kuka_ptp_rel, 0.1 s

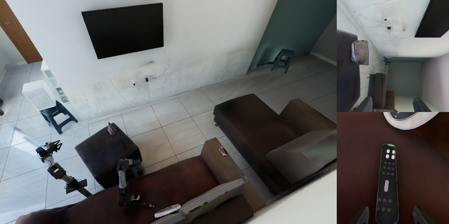R joints 157 117 67 -10 -59 -71, -448 -280 66, -58 -69 -43, -81 54 21, 55. L joints 29 84 67 6 79 -79, 384 332 342, 63 -77 -5, 4 -4 100, 50. Camera -919 -391 1834, 62 -27 -74, -40 -92 0

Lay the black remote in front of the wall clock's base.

R: PTP_REL {A1 0.05, A2 0.47, A3 0.10, A4 0.40, A5 0.02, A6 0.11}
R: GRIP(54.1)
L: GRIP(50.1)
